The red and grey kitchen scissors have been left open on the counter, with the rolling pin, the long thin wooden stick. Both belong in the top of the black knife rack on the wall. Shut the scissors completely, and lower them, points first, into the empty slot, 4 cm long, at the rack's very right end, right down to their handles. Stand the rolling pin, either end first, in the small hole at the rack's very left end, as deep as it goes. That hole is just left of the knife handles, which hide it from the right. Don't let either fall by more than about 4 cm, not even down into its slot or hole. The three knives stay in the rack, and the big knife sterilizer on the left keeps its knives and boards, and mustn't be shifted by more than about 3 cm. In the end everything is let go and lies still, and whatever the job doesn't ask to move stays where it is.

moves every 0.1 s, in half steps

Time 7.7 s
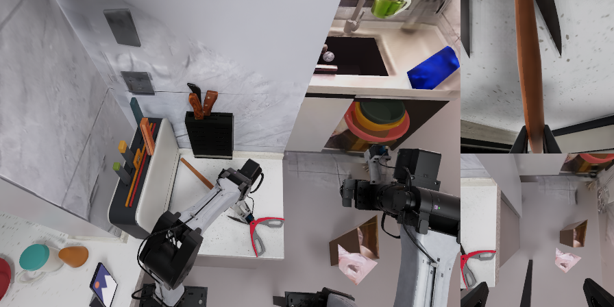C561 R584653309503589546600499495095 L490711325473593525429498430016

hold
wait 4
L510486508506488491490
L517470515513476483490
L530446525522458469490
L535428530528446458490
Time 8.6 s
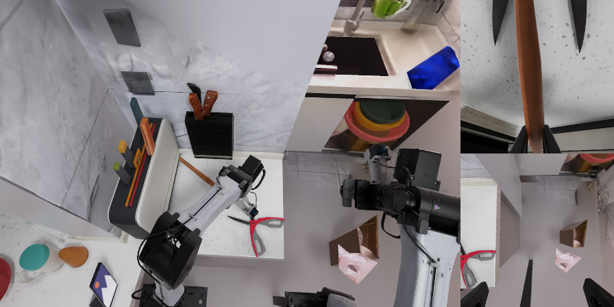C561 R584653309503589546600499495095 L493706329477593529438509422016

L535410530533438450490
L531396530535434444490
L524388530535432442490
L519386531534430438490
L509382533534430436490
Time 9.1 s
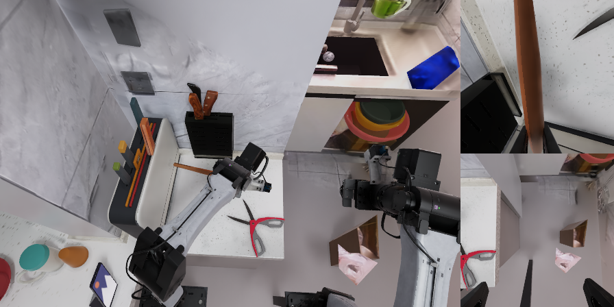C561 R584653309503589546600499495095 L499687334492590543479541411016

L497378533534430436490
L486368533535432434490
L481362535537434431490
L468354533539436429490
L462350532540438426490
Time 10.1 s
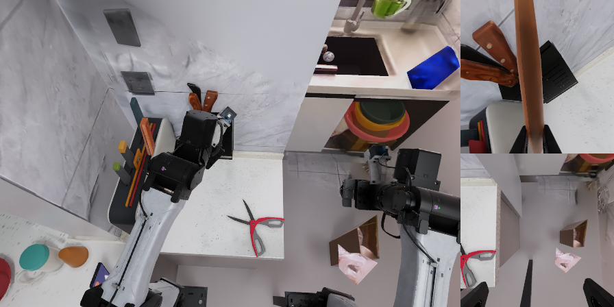C561 R584653309503589546600499495095 L480636344506562579577547457016

L422320510551462420490
L419316502553468420490
L419316494553472422490
L429328494551480428490
L440338498550486435490
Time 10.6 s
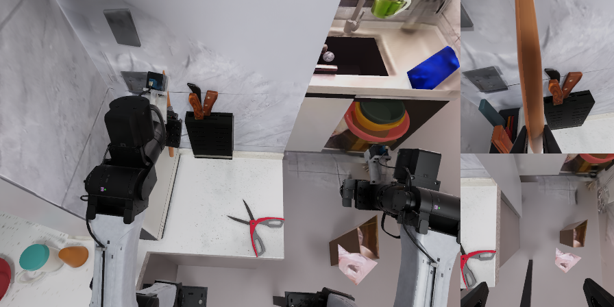C561 R584653309503589546600499495095 L462609343504539592598517488016

L472376524541494451490
L494410550531498463490
L517450584520502478490
L527478603512504487490
L528488596509504492490
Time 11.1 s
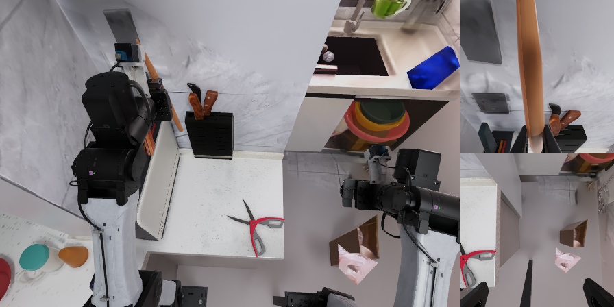C561 R584653309503589546600499495095 L459596353506527596600496494016

L526484578511502496490
L516480550512500498490
L510478531512498498490
L504474520512498500490
L501476514512498500490
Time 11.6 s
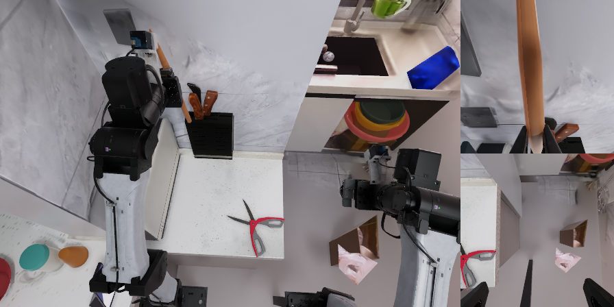C561 R584653309503589546600499495095 L463597361508526596600495493016

L499480515510498500490
L499484515510500500490
L499484515510500500490
L501484514510500500490
L501484514510500500490
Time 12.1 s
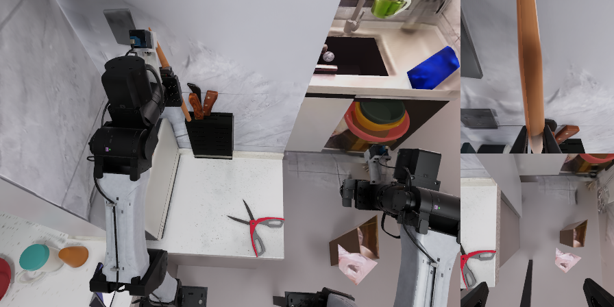C561 R584653309503589546600499495095 L463596361507525597600495494016

L501486514508500498490
L500492510
L500496508
L500496502
hold
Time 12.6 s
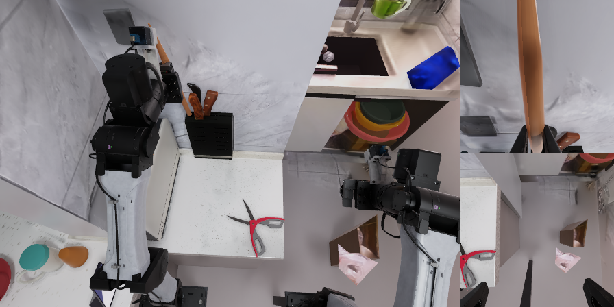C561 R584653309503589546600499495095 L463595363507522597600495493016

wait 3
L499504504
L498508511
L497514517
L498518521
L500526518
L498524513
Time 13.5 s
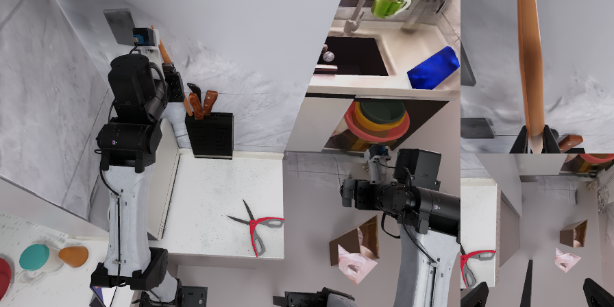C561 R584653309503589546600499495095 L463599366507523597600495494016

L499520506500500500490
L499508494
L498492492504500499490
L500486492504500501490
L503486495502500502490
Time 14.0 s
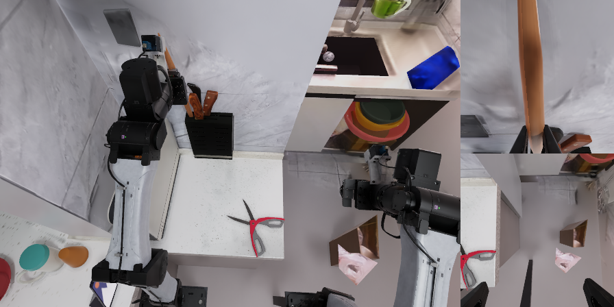C561 R584653309503589546600499495095 L463606369507527596600495494016

L504492501498500502490
L502492500
hold
hold
hold
hold
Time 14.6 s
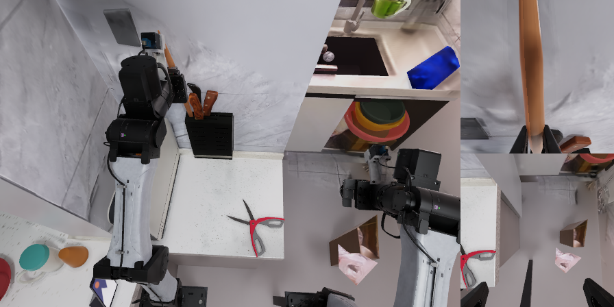C561 R584653309503589546600499495095 L463604370507527596600495494016

hold
hold
hold
hold
hold
L502514510494500501490
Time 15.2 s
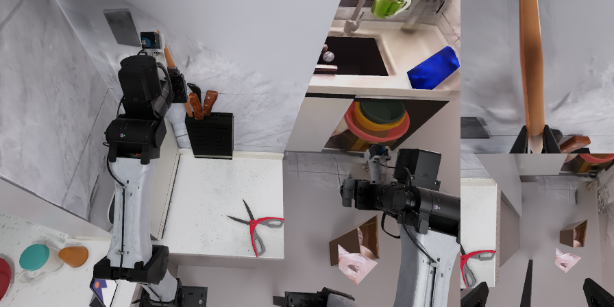C561 R584653309503589546600499495095 L463604369507528596600495494016

L506524517490500502490
L507540525486500503490
L508552529482500504490
L505556524484500503490
L503554516488500502490
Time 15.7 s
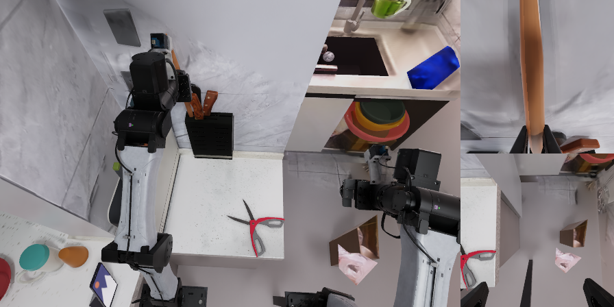C561 R584653309503589546600499495095 L465612374507536593600496494016

L504548507492500502490
L502538502
L502520500
L502520502
L500514502
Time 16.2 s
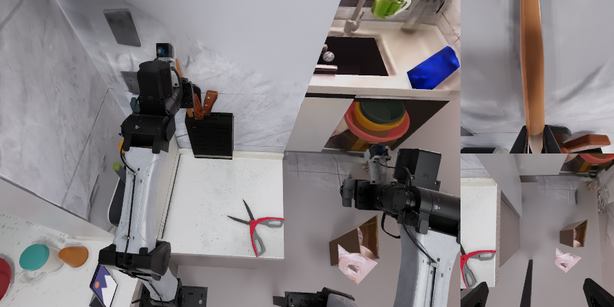C561 R584653309503589546600499495095 L465618375506538592600497494016

L500514502
L500514502
L500514502
L500514502
L500514502
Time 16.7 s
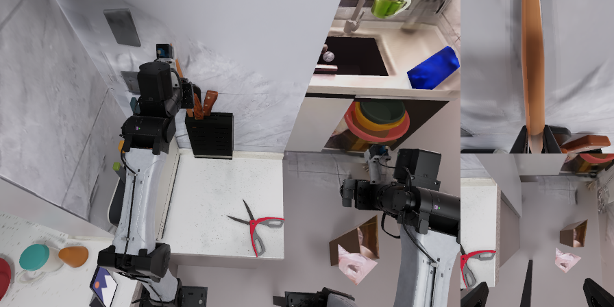C561 R584653309503589546600499495095 L465618375507537593600496494016

L500512500
L500514502
L498512500
L498512500
L500512500
L500512500
L500512500
L498510500
L500506500
L500504500494500501508
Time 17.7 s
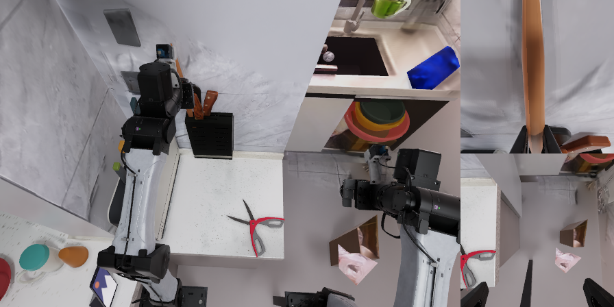C561 R584653309503589546600499495095 L465618375507537593600496494016

L500500500
L500500500496500501514
L500500500496500501507
L500494498500500500510
L499482496504500499505
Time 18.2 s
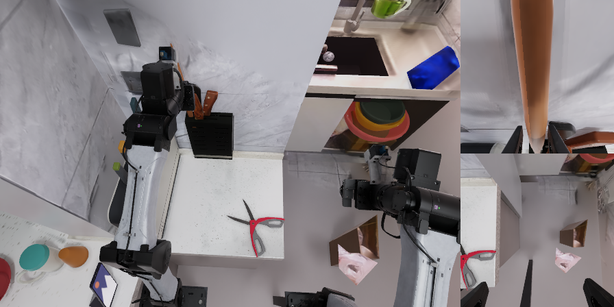C561 R584653309503589546600499495095 L465622375506543590600497495028

L498468480510500500509
L499466467510502500505
L499466437510502498515
L499450414514502497513
L498436402518502498519
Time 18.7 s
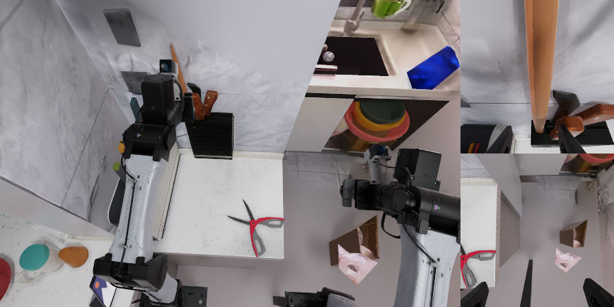C561 R584653309503589546600499495095 L464628367505548588600498495050

L499424406524502497513
L499428437522502498507
L500440469520500496500
L500448492518500496500
L502456498516500497500
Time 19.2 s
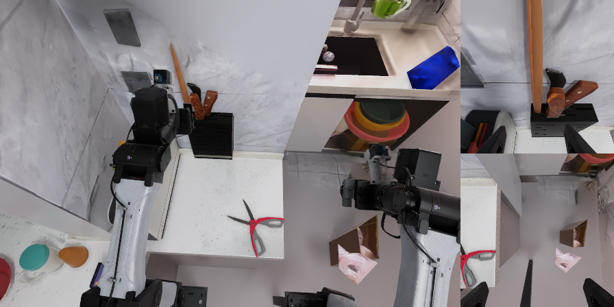C561 R584653309503589546600499495095 L464624358506545589600498495059

L502456498516500497500
L502456498516500497500
L501458496514500497500
L499462494512500498500
L498468492510500498500
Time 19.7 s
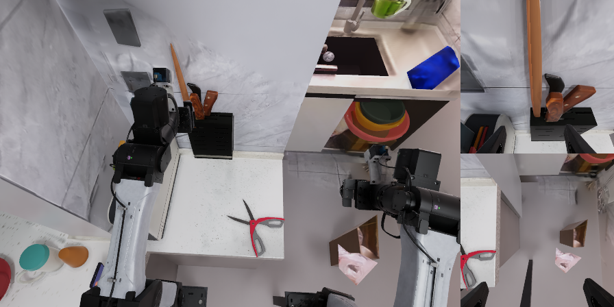C561 R584653309503589546600499495095 L464622358506542590600497494059

L498470492508500498500
L499476494508500498500
L499486496
hold
L500510502
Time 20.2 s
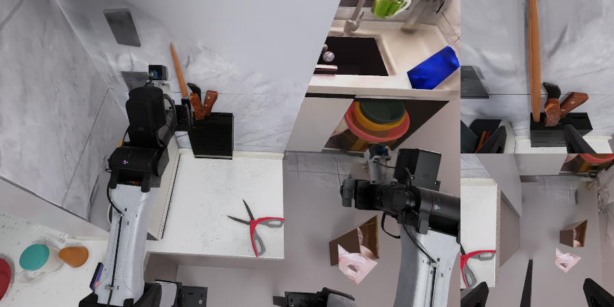C561 R584653309503589546600499495095 L464617357506537593600497494059

L501512504
L501512504
L501512504
L501512504
L503512504
L501512504
L501512504
L500510502
L500506502
L500504502
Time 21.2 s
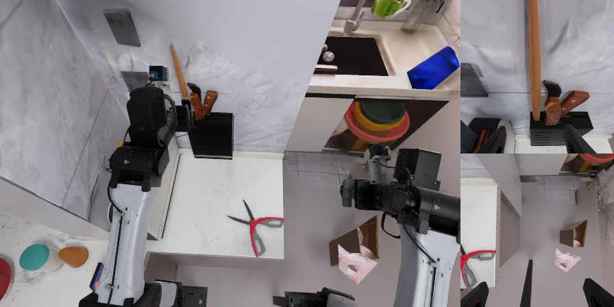C561 R584653309503589546600499495095 L464618357506538592600497494059

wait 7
L518530500490510512500
L535556499485518526500
L560598492474532544506
L573628487466542556506
L577642476463550567507
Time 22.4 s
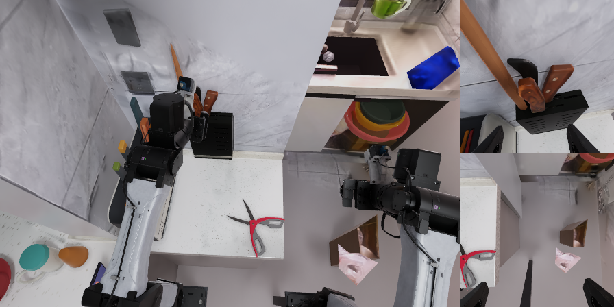C561 R584653309503589546600499495095 L475632357514550585596513477065

L576644470463554571505
L571644459466558574507
L568640451466562574500
L562638442468566574506
L557632439470570572500
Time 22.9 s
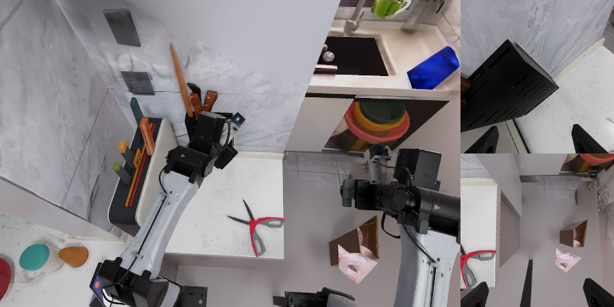C561 R584653309503589546600499495095 L492659349518574565568539437075

L550630433469572570506
L545626432469574568500
L539620429470576565506
L533618424470578563500
L524612419469580559505
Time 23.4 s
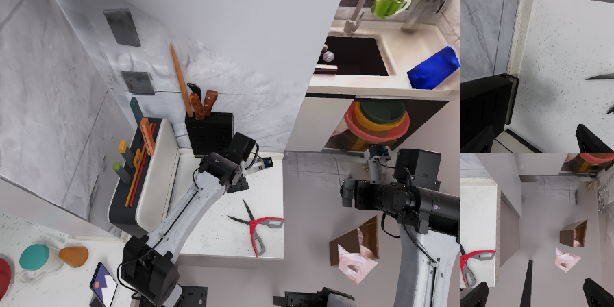C561 R584653309503589546600499495095 L504681338514588545520542412083

L520606418467582560500
L512600418467584558506
L507598415466584556505
L497592413464584554506
L491586414464582552500
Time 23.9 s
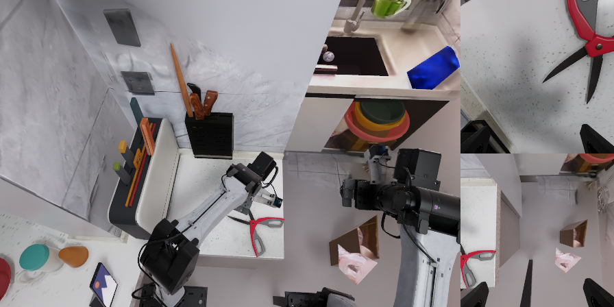C561 R584653309503589546600499495095 L511702323501597523457521412092

L485582426468570543500
L479580435471558539500
L476570452479540527500
L479560469486526519500
L482536483490514512500
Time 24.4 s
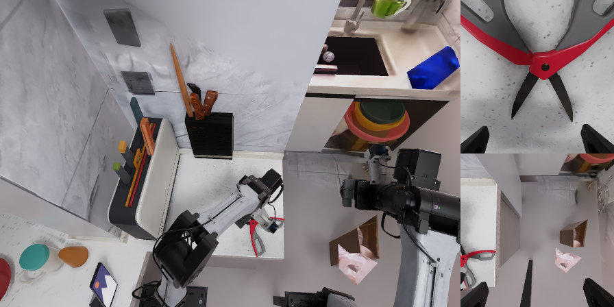C561 R584653309503589546600499495095 L511716315490599513431503428092

L487518488493508507500
L488506490493506507500
L485504485493504507500
L482504483491504508500
L482504483491502508500
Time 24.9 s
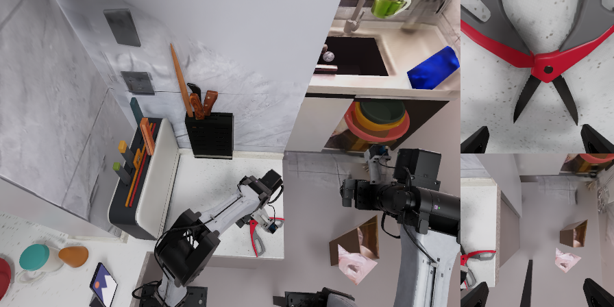C561 R584653309503589546600499495095 L511717315490599514429503429092

L482504483491502508500
L485502485493502507500
L487502488495500505500
L492502491
L495500497
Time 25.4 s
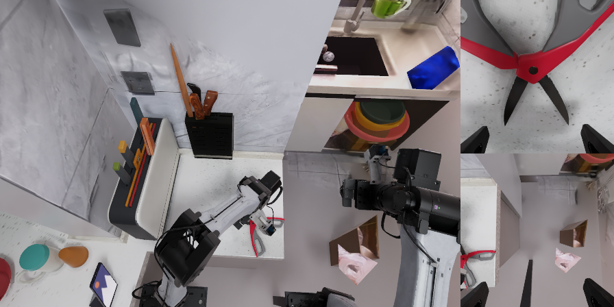C561 R584653309503589546600499495095 L509717313487599511429499430092

hold
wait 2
L502512502
L504526501
L507538503
L511544506
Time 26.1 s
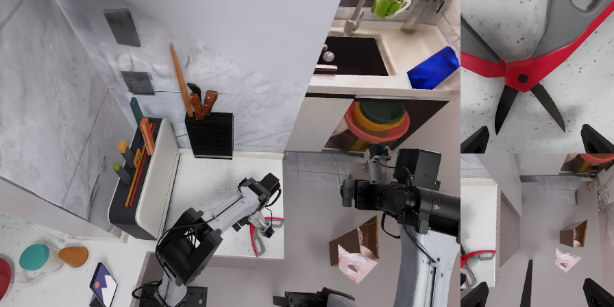C561 R584653309503589546600499495095 L508721312485598509429496430092

L514536509
L515528511505500495500
L515514513505498495500
L512510510505498495500
L511510506504500497486
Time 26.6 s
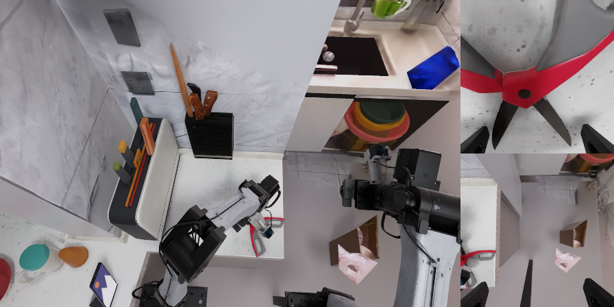C561 R584653309503589546600499495095 L508724313486598510429497430090

L511510506504500497486
L509508504502500498474
L505508503502498500482
L504508501500498500471
L502506498498498500480
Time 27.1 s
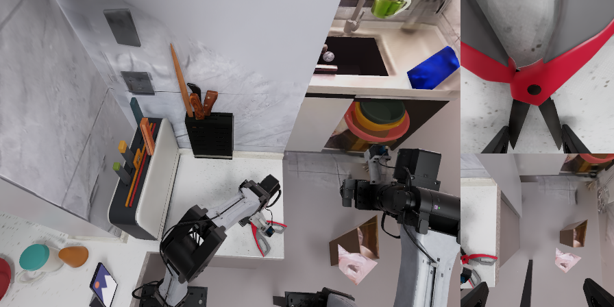C561 R584653309503589546600499495095 L510724314487598512429500430048

L499506496498498500471
L497506495496500501481
L497506495496500501478
L499506494496500501487
L501506494496500501492
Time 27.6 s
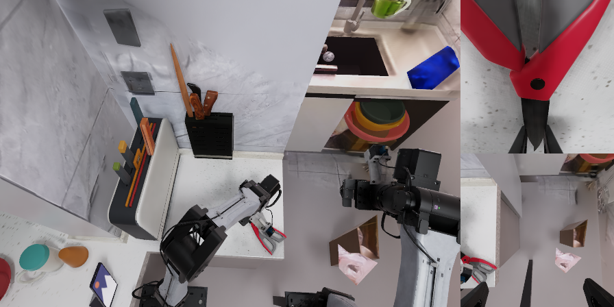C561 R584653309503589546600499495095 L510724314487598512429499429018

L499504494498500500494
L499504496498500500494
L499506496498500500494
L499506496498500500504
L499504496
L499504496
L499504496
L499504496
L497504496
L497504496
L499504496
L499504496
L499504496
L499504496
L499502496498500500514
L500500498498500500508
L505496497498500500523
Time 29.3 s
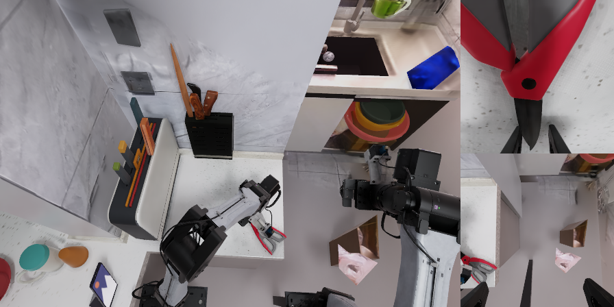C561 R584653309503589546600499495095 L508724313485598511429497429031

L515492501500500498516
L531486492501500496530
L550480486505502493521
L567478470509502494526
L576474460509500496516
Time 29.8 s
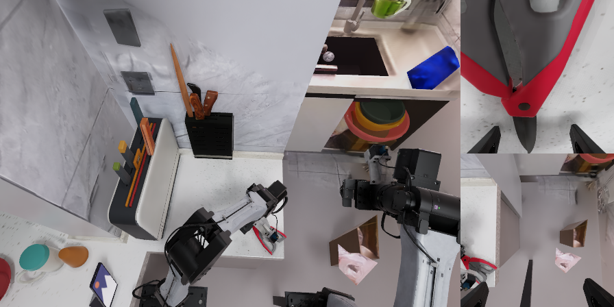C561 R584653309503589546600499495095 L513724308483598510429495430074

L580472451515498501516
L579472449517496505509
L572472451520494508511
L565472456520492510507
L544476475518490507505
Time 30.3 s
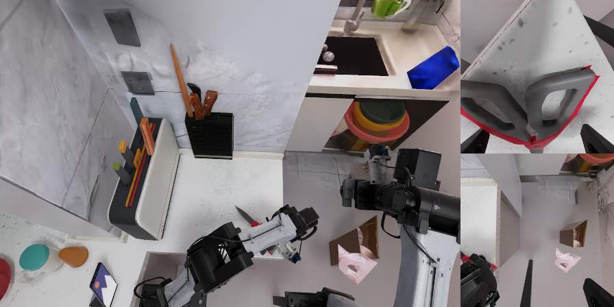C561 R584653309503589546600499495095 L528724295477596518427495432092

L527480490515490503500
L509486502510492500500
L504492509508496498500
L504496509506498499500
L504500509
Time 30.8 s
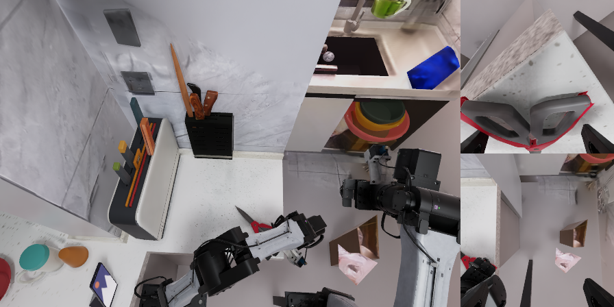C561 R584653309503589546600499495095 L530724293475595520429496429093

L504500509
L504500509
L504500509
L504500509
L504500509
L504500509
L504500509
L504500507
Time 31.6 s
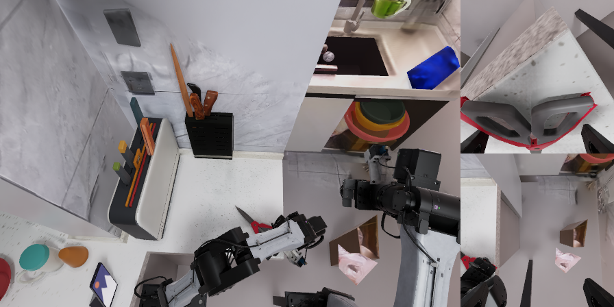C561 R584653309503589546600499495095 L530724294475594521429497429093

L503500505
L503500505
L503500504
hold
hold
hold
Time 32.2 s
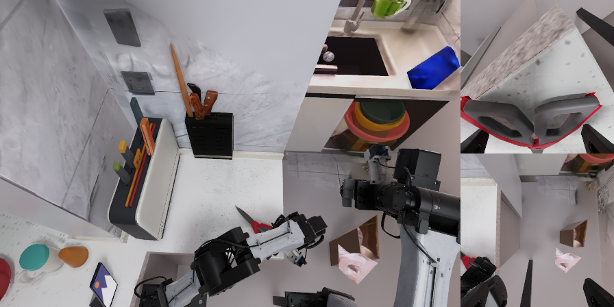C561 R584653309503589546600499495095 L531724294475594522429498429093

L502498502500500498471
L502498502500500498471
L497498496498500500460
L497498495498500500460
L497498495498500500460
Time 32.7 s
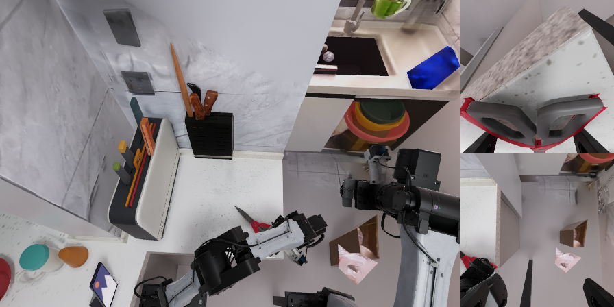C561 R584653309503589546600499495095 L531724295476594523430500429076

L497496495498500500460
L497484495
L497470495
L497448495
L497426495
L500416500
L501410506505502497490
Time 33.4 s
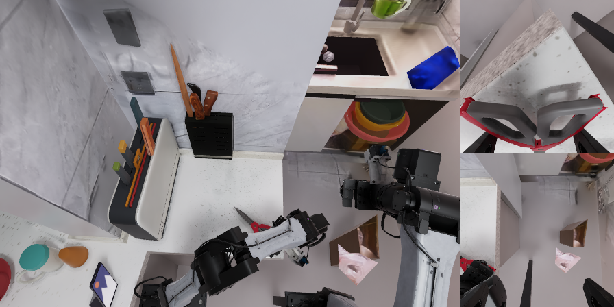C561 R584653309503589546600499495095 L531720293474595518430495429076

L499424506507502496490
L499434506507502496490
L502440508509502494490
L506442511509502492490
L506444511511502492490
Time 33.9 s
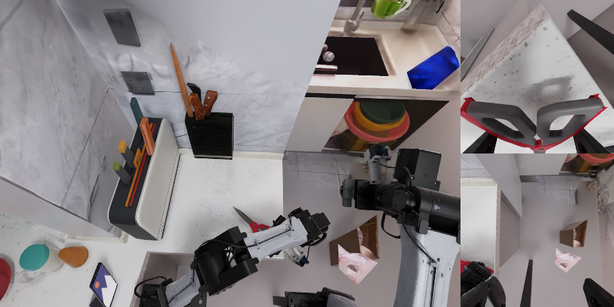C561 R584653309503589546600499495095 L530718293472594517430492429076

L509446513511502492490
L506450511511500492490
L504466509509500494490
L499486506
hold
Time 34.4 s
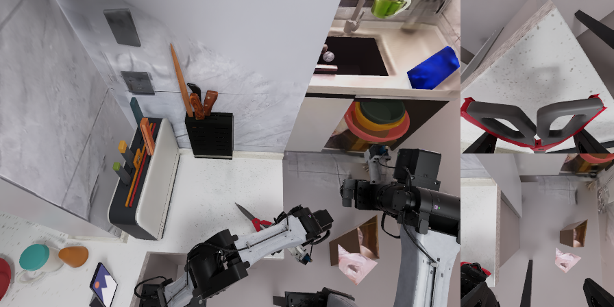C561 R584653309503589546600499495095 L531711294477595521430499429076

L500506500
L500506500
L500506500
L502506498
L502506498
L502506498
L500506500
L500506500
L500506500
L510490518507490493490
L518474537515480483490
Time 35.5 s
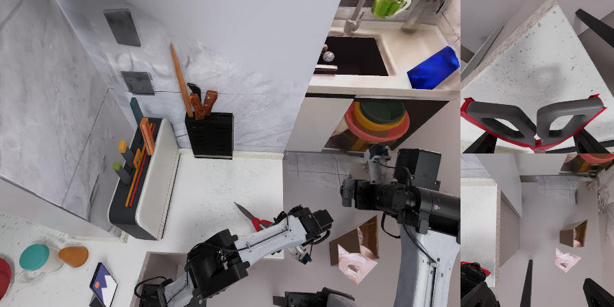C561 R584653309503589546600499495095 L531710295477595522431500428076

L526446566528466468490
L534422589537456454490
L534396605546448444490
L537372611550444437490
L533356610553442432490
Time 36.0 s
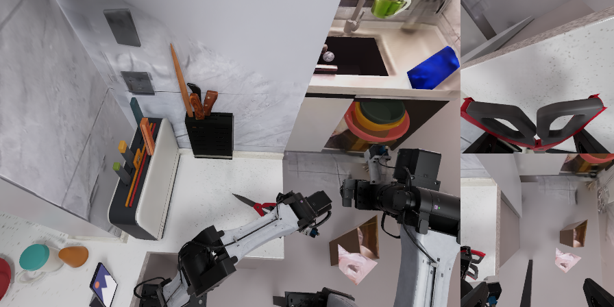C561 R584653309503589546600499495095 L535699309490593537456529415076

L526350609553440430490
L513348605551440430490
L505342605551440428490
L496332601550440426490
L489322596552440424490
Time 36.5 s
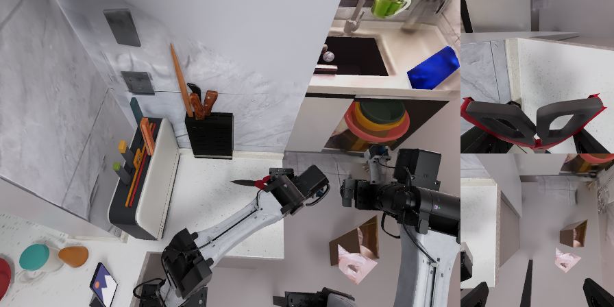C561 R584653309503589546600499495095 L534678326503581558502558419076

L480314590553442420490
L470308584553442420490
L458304576553442418490
L452296573554444415490
L441294561556446413490
